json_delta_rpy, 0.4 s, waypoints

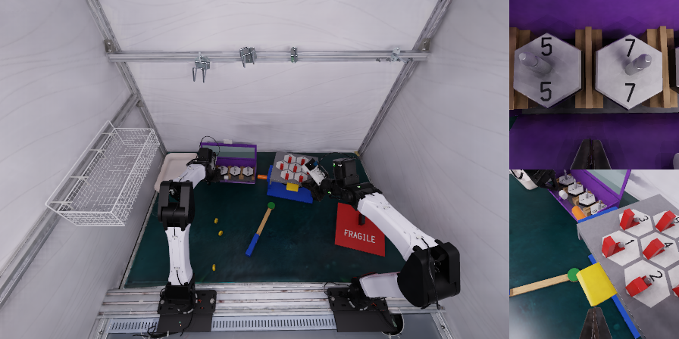R 361 -141 228, 55 60 -58, 74 -68 0, 0. L 546 269 53, 50 -5 -86, -10 -99 0, 0. Camera -133 64 887, 66 -1 -75, -2 -100 0

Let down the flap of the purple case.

{"right": {"position": {"x": -0.3, "y": 0.2, "z": -0.4}, "rotation": {"roll": -0.2, "pitch": 0.5, "yaw": 0.0}}, "left": {"position": {"x": -27.9, "y": 4.4, "z": -24.0}, "rotation": {"roll": 0.0, "pitch": -2.3, "yaw": 0.5}}}
